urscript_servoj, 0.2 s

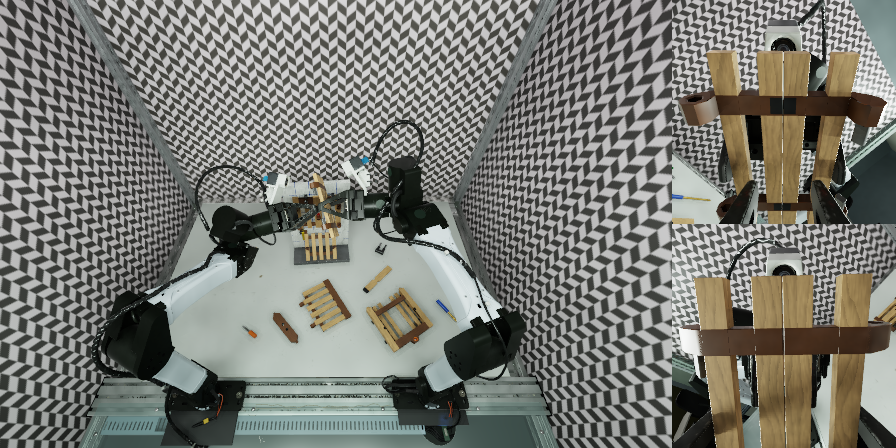R joints 18 89 95 -23 -66 34, 320 -33 421, 8 99 -13, 62 -16 -77, 71. L joints -26 91 66 53 55 -76, 319 -2 416, 10 -96 28, -61 16 77, 31. Camera -113 -59 887, 63 1 -77, 0 -100 -1
servoj([0.3218, 1.5574, 1.6572, -0.4100, -1.1460, 0.5972]) # right
rq_move(57) # right
servoj([-0.4461, 1.5888, 1.1533, 0.9327, 0.9555, -1.3329]) # left
rq_move(167) # left

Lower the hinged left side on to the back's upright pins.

servoj([0.3218, 1.5574, 1.6572, -0.4131, -1.1460, 0.5972]) # right
rq_move(173) # right
servoj([-0.4645, 1.5990, 1.1776, 0.9004, 0.9233, -1.3146]) # left
rq_move(166) # left
